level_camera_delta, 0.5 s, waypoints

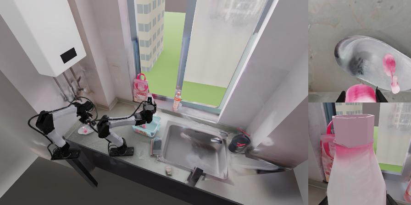R -34 811 843, 4 5 100, 100 2 -4, 58. L -602 1043 815, -4 99 14, -53 10 -84, 31. Camera 1165, 0 70 72, 100 0 0

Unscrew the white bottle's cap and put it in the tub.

R502519500499498504460 L499513500499508502469
